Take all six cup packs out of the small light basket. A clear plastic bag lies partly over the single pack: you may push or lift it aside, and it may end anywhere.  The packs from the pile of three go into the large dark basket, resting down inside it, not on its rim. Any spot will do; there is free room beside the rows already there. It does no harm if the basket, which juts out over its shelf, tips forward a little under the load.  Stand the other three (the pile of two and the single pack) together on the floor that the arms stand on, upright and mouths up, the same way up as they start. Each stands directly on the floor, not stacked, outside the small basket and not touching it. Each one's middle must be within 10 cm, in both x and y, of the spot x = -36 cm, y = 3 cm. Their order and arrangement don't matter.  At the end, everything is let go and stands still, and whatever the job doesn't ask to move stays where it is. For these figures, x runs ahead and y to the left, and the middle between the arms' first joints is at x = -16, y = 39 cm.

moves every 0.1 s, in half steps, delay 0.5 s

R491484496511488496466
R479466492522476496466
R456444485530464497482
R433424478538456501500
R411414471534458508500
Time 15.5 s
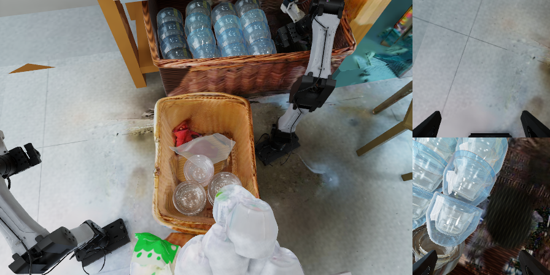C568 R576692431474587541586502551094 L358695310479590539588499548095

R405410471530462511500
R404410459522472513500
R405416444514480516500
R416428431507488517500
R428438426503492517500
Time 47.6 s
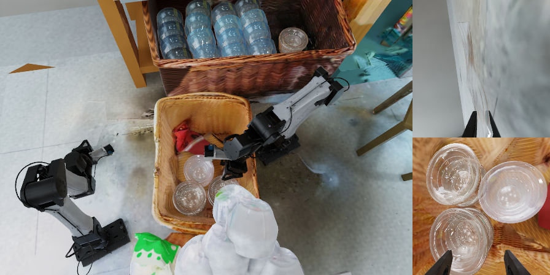C568 R515725307456584468496534594060 L371761353473538589509593463011

R499502484492494503500 L504514496493500496490
R499500484492494503500 L503514495495500497490
R499500484492494503500 L504514496495500497490
R501500485492494503500 L504514496495500497490
R500500487492494503500 L504514496494500495490
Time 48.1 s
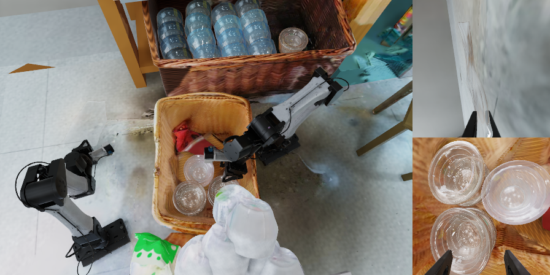C568 R515725306456584467495534594060 L371761353473538589509593464011

R500500487492496503500 L503514495494500495490
R500500487492496503500 L504514496493500496490
R500500487492496503500 L504514496495500497490
R500500487492496503500 L503514495495500497490
R500500487492496503500 L504514496496500496490
R499498488494496504500 L504514496495500497490
R498494490495498502500 L504512496495500497490
R499492493 L503514495493500496490
R500494496 L505514494493500496490
R500494496 L505514494494500495490
R499494497 L503514495493500496490
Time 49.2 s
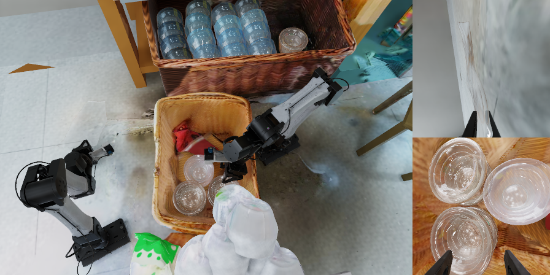C568 R515726305457583465493536593060 L371761353473538589509593464011

R499494497 L504514496493500496490
R499494497 L504512496493500496490
R499494497 L504512496493500496490
R499494497 L504514496494500495490
R499494497 L504514496494500495490
R499494497 L504514493493500496490
R499494497 L504514496493500496490
R499496497 L505514494493500496490
R499496497 L505514494493500496490
R498496499 L504514496493500496490
R500496500 L505514494494500495490
L504514496494500495490
L504514496493500496490
L504512496495500497490
L503514495493500496490
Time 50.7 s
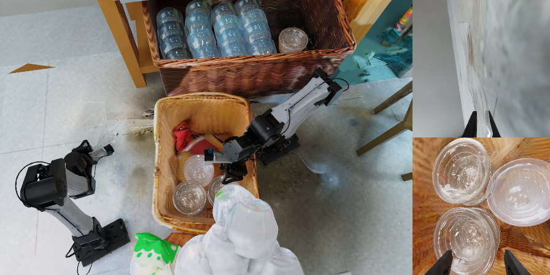C568 R515725305457582463492537593060 L371761353473537589509593464011

R499518497504500496500 L505514494494500495490
R498564495514498480500 L505514494493500496490
R503608495526498466500 L504514496493500496490
R505618498528498462500 L503514495493500496490
R510578503519498476500 L505514494494500495490
R508534506510500489500 L504514496493500496490
R508514506504500496500 L503514495493500496490
R508514506 L503514495493500496490
R505514507 L504512496493500496490
R508514506 L505514494493500496490
R507514508 L505514494493500496490
